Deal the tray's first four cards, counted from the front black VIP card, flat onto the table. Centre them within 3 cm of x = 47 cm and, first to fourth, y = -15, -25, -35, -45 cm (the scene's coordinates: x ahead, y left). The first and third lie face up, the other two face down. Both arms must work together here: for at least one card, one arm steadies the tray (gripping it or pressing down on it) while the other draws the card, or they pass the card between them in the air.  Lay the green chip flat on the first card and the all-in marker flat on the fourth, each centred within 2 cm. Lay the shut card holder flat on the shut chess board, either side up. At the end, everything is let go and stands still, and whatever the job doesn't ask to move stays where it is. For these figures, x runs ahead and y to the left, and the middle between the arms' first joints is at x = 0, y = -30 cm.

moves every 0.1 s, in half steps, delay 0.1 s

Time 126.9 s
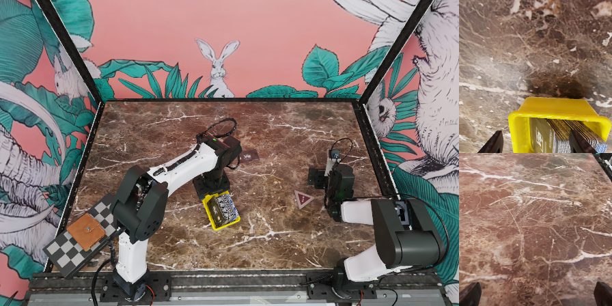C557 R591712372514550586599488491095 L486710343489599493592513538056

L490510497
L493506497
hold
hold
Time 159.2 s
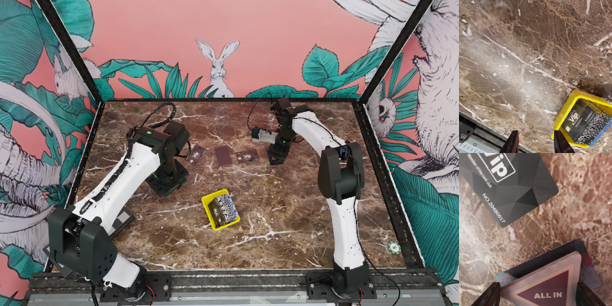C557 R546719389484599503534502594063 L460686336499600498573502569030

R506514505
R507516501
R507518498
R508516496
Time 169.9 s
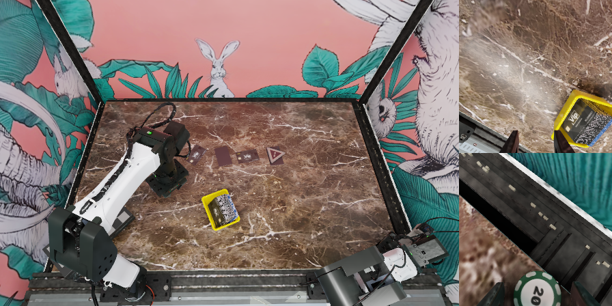C557 R638721303547579540565500424056 L460686336499600498573502569030

R497504497499500502476
R497504497499500502487
R496504499499500502494
R496504499499500502495
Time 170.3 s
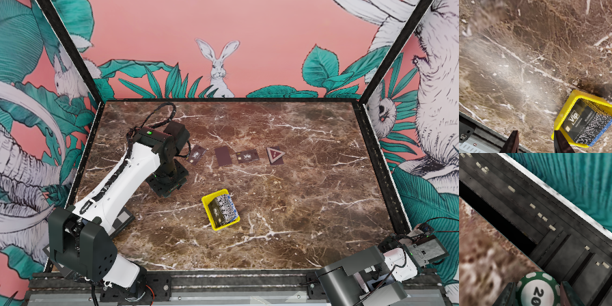C557 R638721303547579539565499424038 L460686336499600498573502569030

R496504499499500502495
R496502499499500502505
R496504499
R496504499
R496504499
R496504499
R496504499
R496502499
R497504497
R497504497
R496482499
R496462499
R475454516500492503500
R460446537501486498500
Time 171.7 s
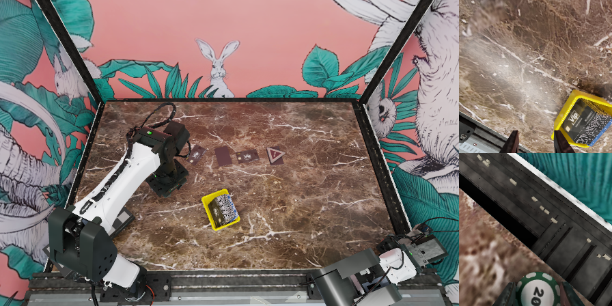C557 R636721303544581538565500424038 L460686336499600498573502569030

R457442550505482494500
R456446552508484493500
R456452552508488493500
R457454553511488493500
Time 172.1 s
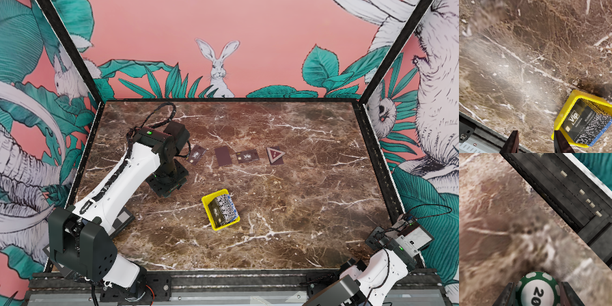C557 R625718309538583542575499434038 L460686336499600498573502569030

R458452556512490492500
R458452556513494493500
R458452559513494493500
R460448563516496493500
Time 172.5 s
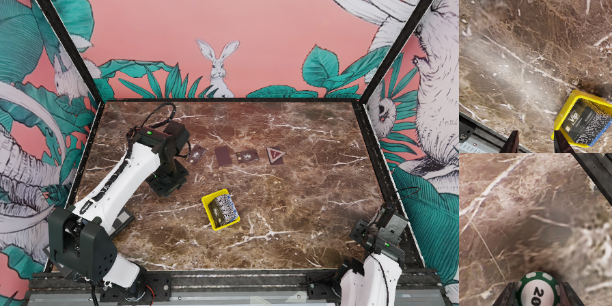C557 R611718316529584546585499448038 L460686336499600498573502569030

R460444568519498492500
R461444571521498493500
R457446573522498495500
R453444580524498496500
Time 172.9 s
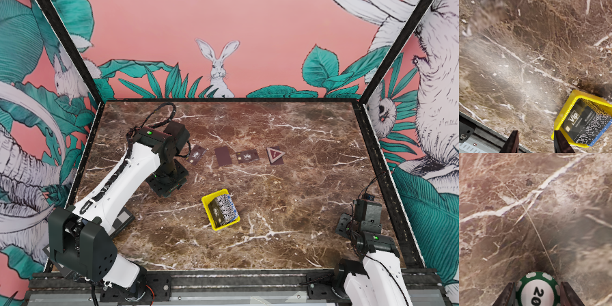C557 R601717321526585547590496457038 L460686336499600498573502569030

R451440586528496497500
R446438593531496499500
R441438596532496502500
R436440595532494505500
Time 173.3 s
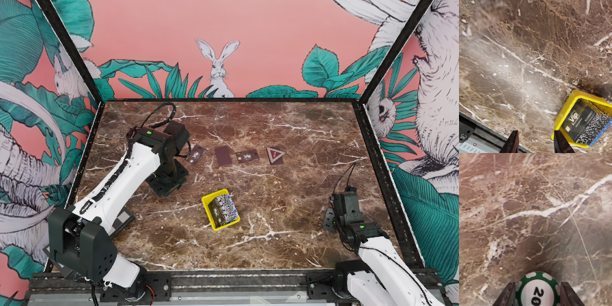C557 R592717326523585547594493466038 L460686336499600498573502569030

R431438599532492505500
R427440598532492508500
R422442597529490508500
R419444597529490508500
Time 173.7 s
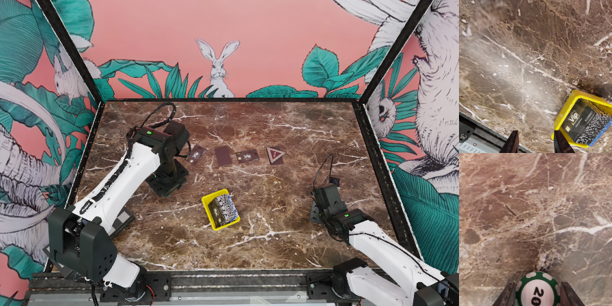C557 R580716335519584550597493476038 L460686336499600498573502569030

R416444594528488510500
R415446593528488510500
R412446591527486511500
R407448590527486511500
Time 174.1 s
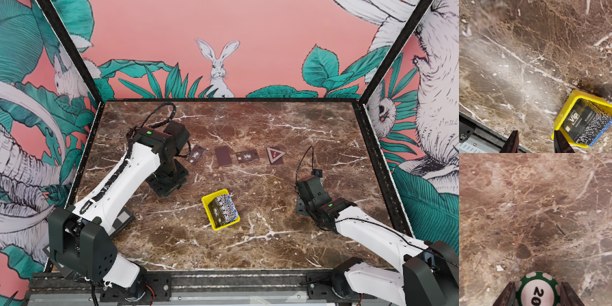C557 R570715341514584553599493485038 L460686336499600498573502569030

R407448587526486513500
R404450587526484513500
R401450588523482513500
R401452585523482513500
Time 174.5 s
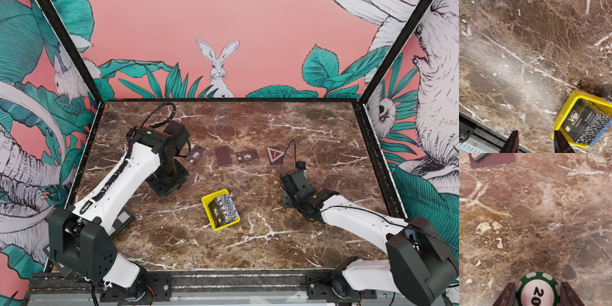C557 R558714348509583555600494494038 L460686336499600498573502569030

R398452582523480513500
R392452580520478513500
R393454576519478515500
R389454575519476515500
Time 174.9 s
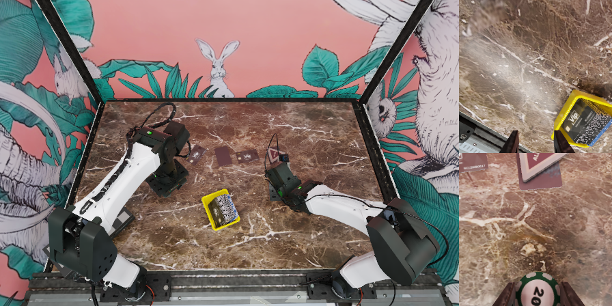C557 R547713355503582557600494504038 L460686336499600498573502569030

R388456572517476517500
R388456569516476515500
R387456571516476515500
R384456568516476515500
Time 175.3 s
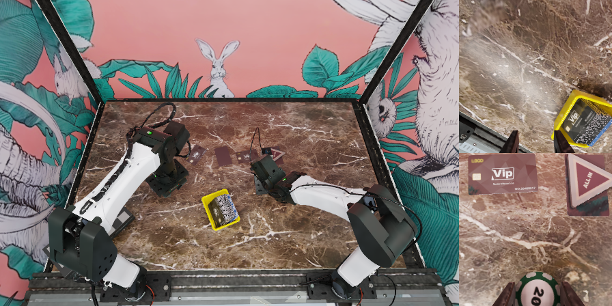C557 R534713361496582557599494515038 L460686336499600498573502569030

R386458565516476515500
R386460562514474514500
R386460559514474514500
R388460559514474514500
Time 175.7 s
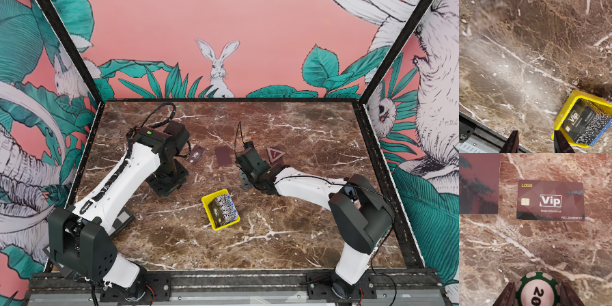C557 R520713368489581557597495525038 L460686336499600498573502569030

R388460553512474514500
R387462551510474513500
R389462549510474513500
R388466546508474512500
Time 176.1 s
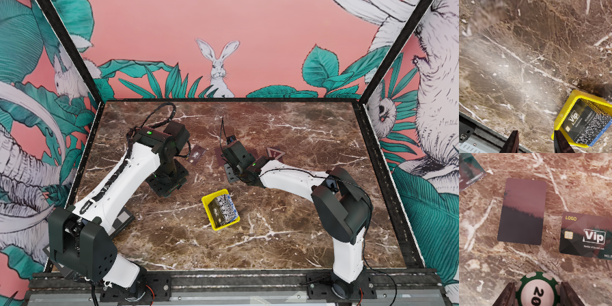C557 R504712374480580556593497538038 L460686336499600498573502569030

R391468543510474510500
R398468541510476510500
R420468533508480512500
R431468529508482512500
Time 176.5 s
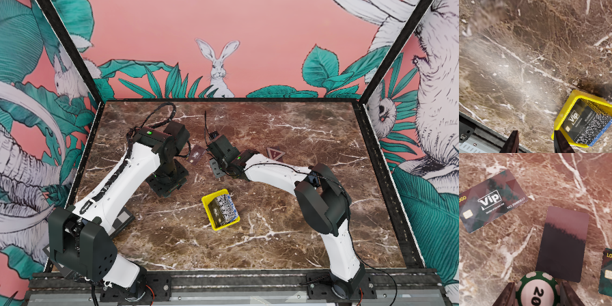C557 R493712378475580554589497546038 L460686336499600498573502569030

R436468528508484512500
R432466530508486512500
R435466527508486512500
R442466525508488512500
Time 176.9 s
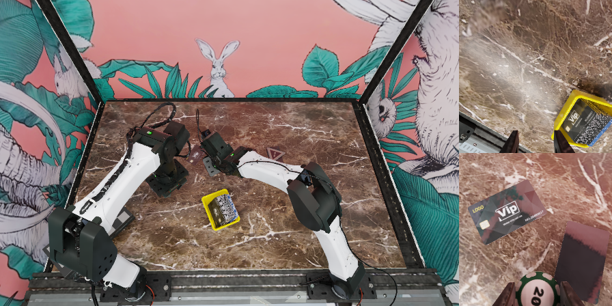C557 R487713380472580552586497551038 L460686336499600498573502569030

R448468523508490512500
R453468524510490513500
R453466524510492513500
R451466522510492513500
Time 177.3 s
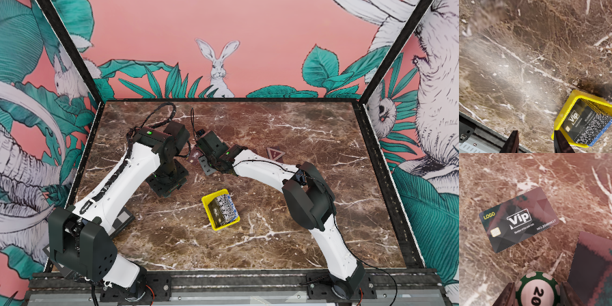C557 R484713380471581551584496554038 L460686336499600498573502569030

R450462524510492513500
R457462522510492513500
R464464520509494515500
R468466521509494515500
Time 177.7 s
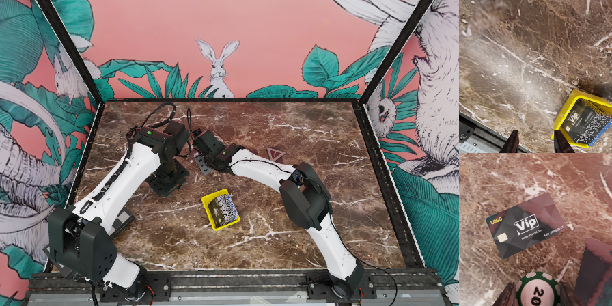C557 R481713381470581551583496556038 L460686336499600498573502569030

R468466521510496513500
R470464522510496513500
R470464522510496513500
R474468520510496513500
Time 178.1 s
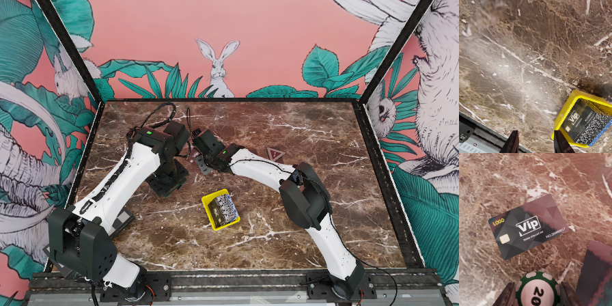C557 R480713381468580550582497557038 L460686336499600498573502569030

R480474515507498511500
R487484513505500507500
R492490509
R496496505
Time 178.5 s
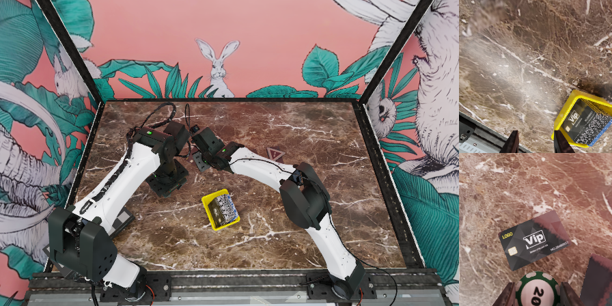C557 R477709383464577553582499558038 L460686336499600498573502569030

hold
R503504500
R503504500
R503504500
R503504500
R503502500
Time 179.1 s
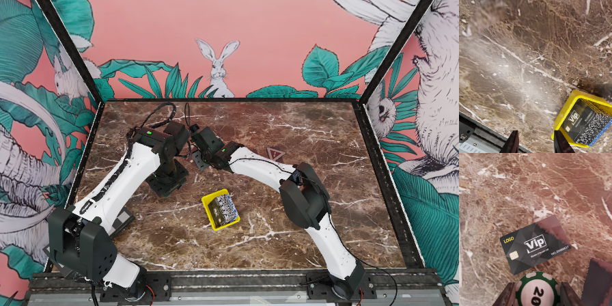C557 R477709383464577553582499558038 L460686336499600498573502569030

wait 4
R495510516
R485520532
R476530542
R479536539
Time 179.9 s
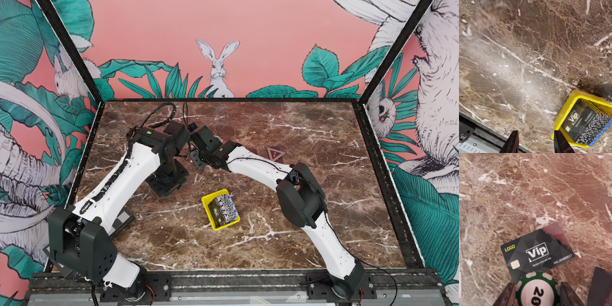C557 R474710386463576554582499558038 L460686336499600498573502569030

R490528525
R497522520
R499516517
R498514519
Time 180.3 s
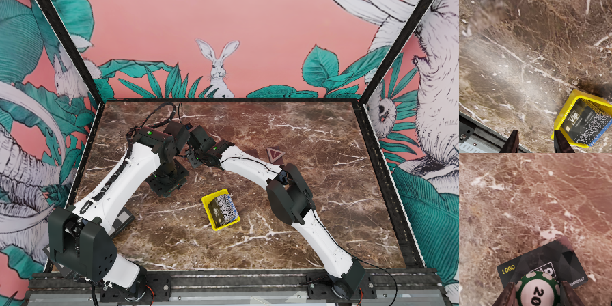C557 R470715391463576554582499557038 L460686336499600498573502569030

R500518516
R503518513
R505518509
R508518506
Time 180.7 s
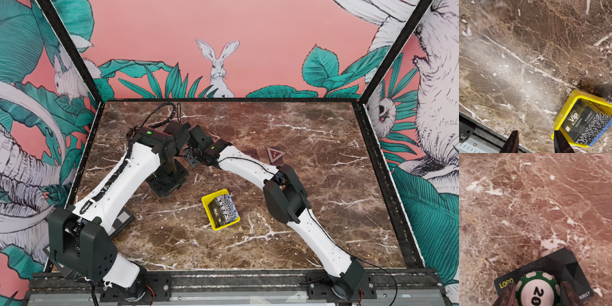C557 R468718392464576553582499557038 L460686336499600498573502569030

R507516503
R507514503
R507514503
R507514503
R507514503
R507514503
R507514503
R507514503498498499514
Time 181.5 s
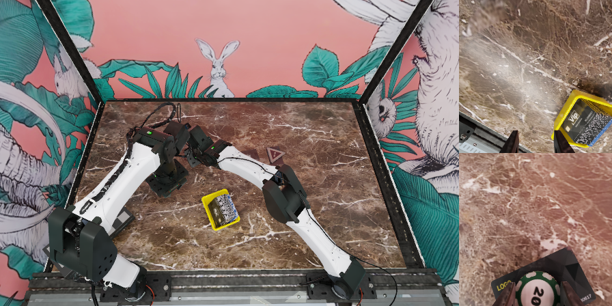C557 R469719393464576553582499557038 L460686336499600498573502569030

R504512501498498499512
R501508498499498502508
hold
hold
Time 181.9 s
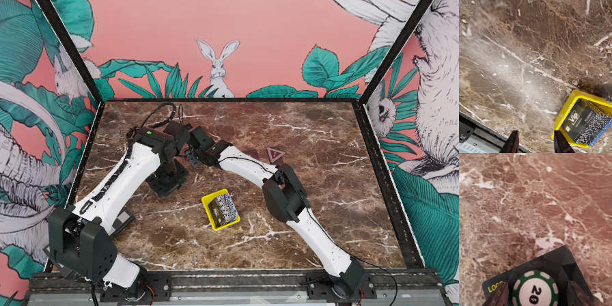C557 R470721393464577553582499558050 L460686336499600498573502569030

R498492499
R501492498
R501492498
R501494498
R501492498
R501494498
R501494498
R501494498
R501494498
R501494498
R501494498
R501494498
R501494498
R501494498
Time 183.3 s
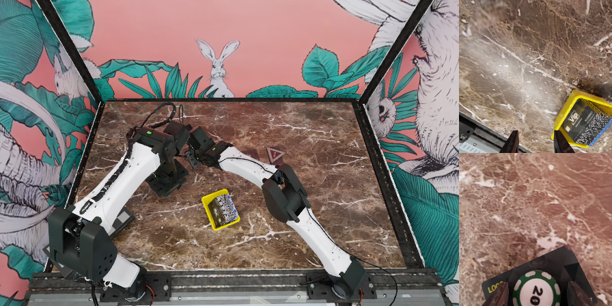C557 R469722393463577553581499558050 L460686336499600498573502569030

R500464500
R500434500
R506416489
R508400483
R513396477505500504540
